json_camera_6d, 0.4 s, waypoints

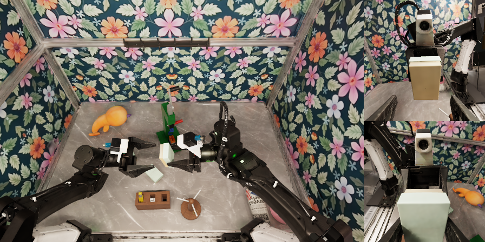R -32 108 637, -98 10 16, 0 -84 54, 52. L -97 111 645, 99 -9 -14, 0 86 -52, 70. Camera 885, -1 -64 -77
{"right": {"position": [-0.032, 0.108, 0.637], "rotation": [-0.187, -0.535, -0.824, 0.002, -0.839, 0.545], "gripper": 0.052}, "left": {"position": [-0.097, 0.111, 0.645], "rotation": [-0.170, -0.510, -0.843, 0.003, 0.855, -0.518], "gripper": 0.070}}

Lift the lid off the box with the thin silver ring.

{"right": {"position": [-0.034, 0.108, 0.639], "rotation": [-0.172, -0.525, -0.834, -0.008, -0.846, 0.534], "gripper": 0.049}, "left": {"position": [-0.066, 0.111, 0.641], "rotation": [-0.193, -0.516, -0.835, 0.009, 0.850, -0.527], "gripper": 0.070}}
